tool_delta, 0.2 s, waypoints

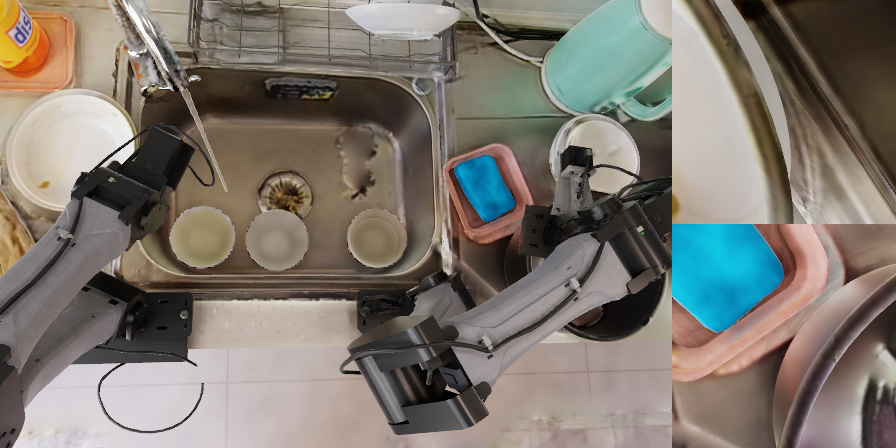R 383 680 122, 18 95 25, 98 -14 -16, 48. L -242 792 183, -42 86 30, 66 52 -54, 30. Camera 1049, 12 98 18, 99 -12 0

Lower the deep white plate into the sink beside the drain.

R500500500500500500499 L519496517501508499499
